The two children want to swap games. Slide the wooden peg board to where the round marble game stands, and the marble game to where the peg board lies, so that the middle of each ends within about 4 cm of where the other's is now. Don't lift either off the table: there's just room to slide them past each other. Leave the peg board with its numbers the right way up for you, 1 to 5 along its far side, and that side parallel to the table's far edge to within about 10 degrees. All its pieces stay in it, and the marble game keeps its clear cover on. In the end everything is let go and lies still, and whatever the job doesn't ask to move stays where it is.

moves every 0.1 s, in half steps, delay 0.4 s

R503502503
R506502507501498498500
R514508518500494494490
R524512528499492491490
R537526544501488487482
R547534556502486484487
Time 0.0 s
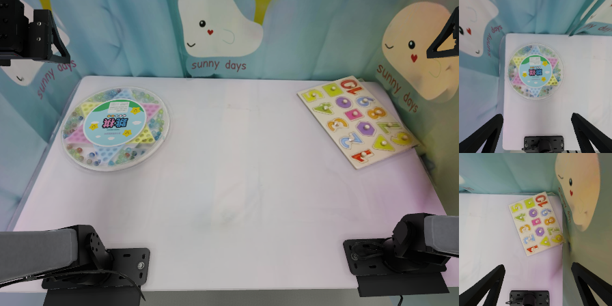C559 R596562338496587548600501506092 L422563330501588547600497503092

R551548562505482481482
R554556567506480479488
R555568568509480478481
R559574571511480476487
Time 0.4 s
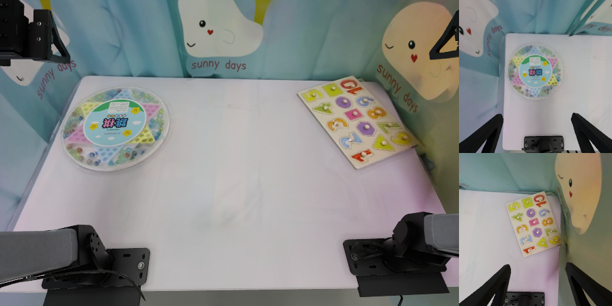C559 R599565341497589546600498509073 L422563330501588547600497503092

R558586573512480475481
R561594577514480473487
R562606579516480474482
R566612581516480474488
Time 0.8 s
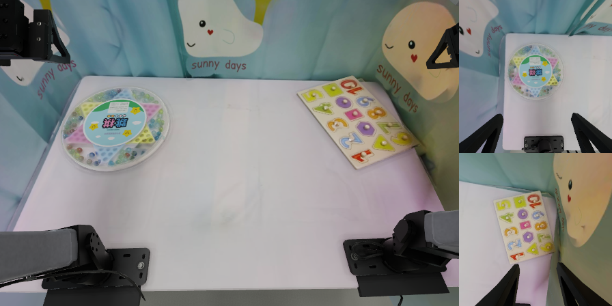C559 R606576349500589545598491517049 L422563330501588547600497503092

R567622583519480473482
R566630585521480472487
R560618578523482474490
R558600573524486477500
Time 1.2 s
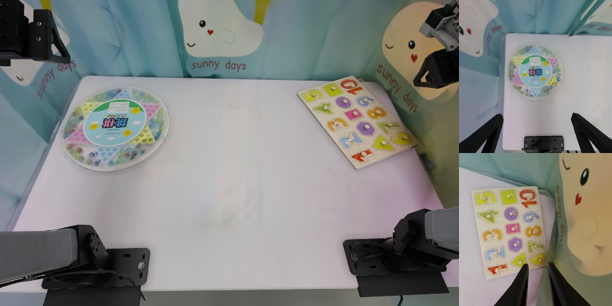C559 R612595357502589545595484527025 L422563330501588547600497503092

R549558563523490479493
R538532553522492483500
R528506538518494487500
R521498525512496492500
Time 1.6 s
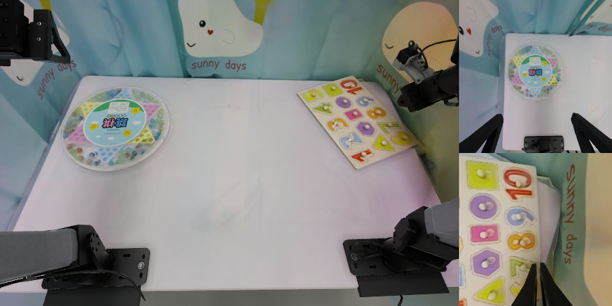C559 R619620364505588547591476535005 L422563330501588547600497503092

R516500515507498494500
R510502508
R509504505
R509506504
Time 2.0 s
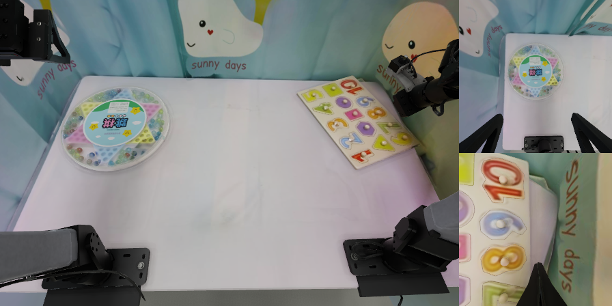C559 R623626370508584554587468537000 L422563330501588547600497503092

R507506503
R506504500
hold
hold
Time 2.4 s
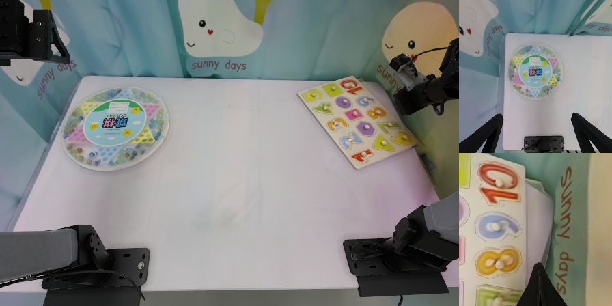C559 R624626371509583555586466537000 L422563330501588547600497503092

hold
hold
hold
R500514500498502506500
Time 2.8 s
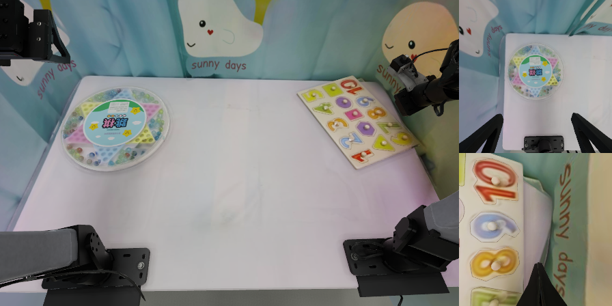C559 R625626372510583556586465537000 L422563330501588547600497503092

R501528503496502509500
R500538504496500509500
R497538507498500510500
R494524511503498508500
R494516511506498507500
R493514508504498506500
R492514505504498506500
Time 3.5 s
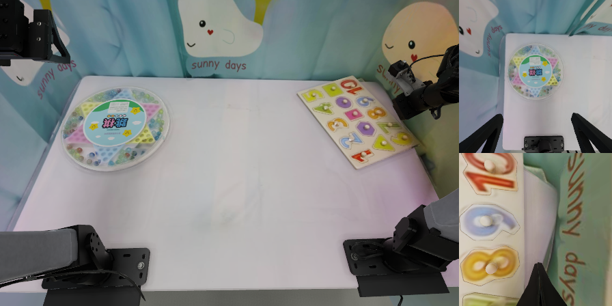C559 R626632371509585553587468537000 L422563330501588547600497503092

R484512503502498511500
R476512495500498517500
R466512489499498525500
R457514484498498533500
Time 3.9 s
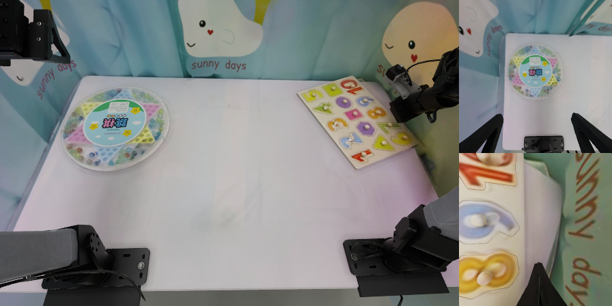C559 R626635372508584553587468537000 L422563330501588547600497503092

R450514475496498539500
R445514464494500543500
R441514446491496546500
R439514430490492550500
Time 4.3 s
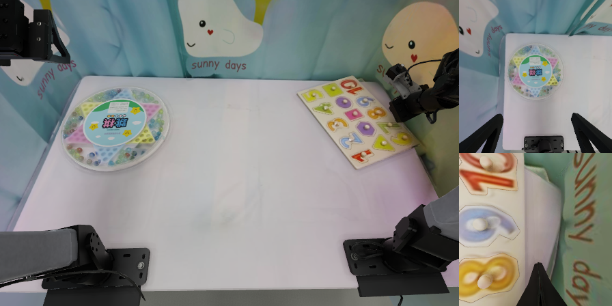C559 R625635372505583556588470537000 L422563330501588547600497503092

R437512412487488546500
R432512402484482541500
R426514395482480532500
R423514392482480525500
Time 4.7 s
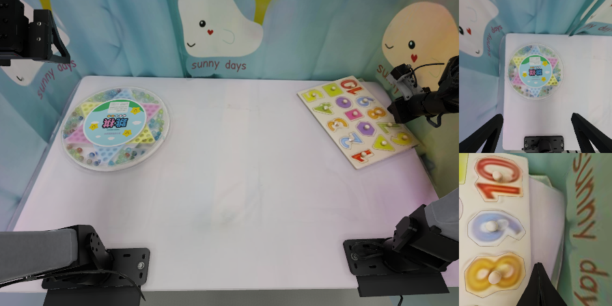C559 R623635371494580559591480536000 L422563330501588547600497503092

R421514391481488521500
R423514392481496521500
R426514395482502519500
R431512399485508518500
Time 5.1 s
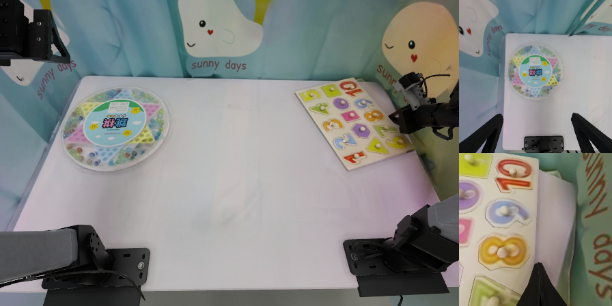C559 R621635362483578560591489540000 L422563330501588547600497503092

R434512402484512515500
R437512406482516514500
R441512413479520511500
R443512414477522510500
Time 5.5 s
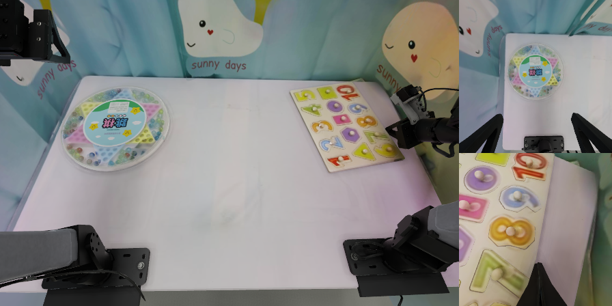C559 R614635350481578559591491541000 L422563330501588547600497503092

R438514416475522510500
R435514418473524509500
R432514421473526509500
R432514425473528509500
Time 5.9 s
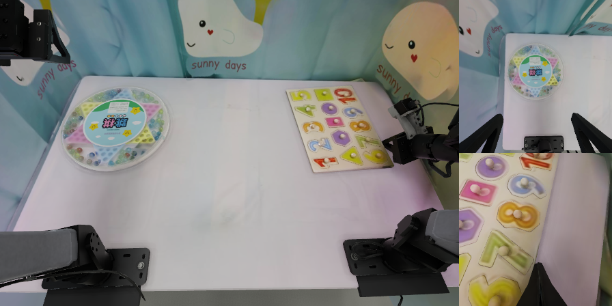C559 R608635339484579559594493534000 L422563330501588547600497503092

R430516431475530510500
R429518439479534509500
R429518445482538508500
R432518449482540508500
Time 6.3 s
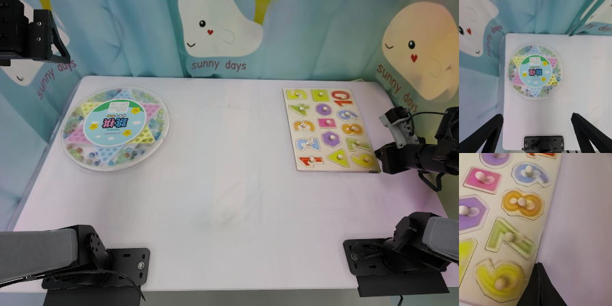C559 R599634331489582556596495527000 L422563330501588547600497503092

R443516457485544507500
R454514463487544506500
R468514466488542504500
R477514470489536502500
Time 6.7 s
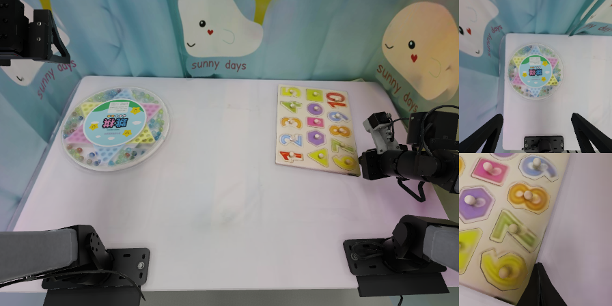C559 R586635326492584554598497519000 L422563330501588547600497503092

R501504479489528500500
R518498481489518500500
R528474483489512502500
R534454483487508499500
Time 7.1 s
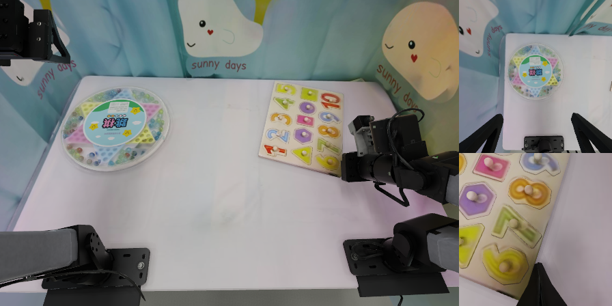C559 R577635324497584554600500506000 L422563330501588547600497503092

R527428495492496499500
R512410513498484499500
R498420538501462496500
R488434555502446494500
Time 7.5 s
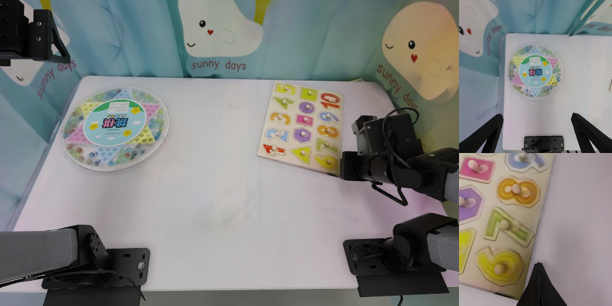C559 R579634323501586552600501496000 L422563330501588547600497503092

R479452590505420491500
R470458623512400492500
R463460653522386498500
R457456670533378502500
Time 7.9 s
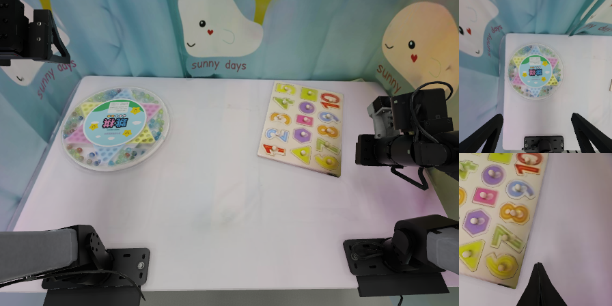C559 R582622328500585553600500501000 L422563330501588547600497503092

R452458677542376507500
R450470671541376511500
R451488663537376516500
R451500652532376518500
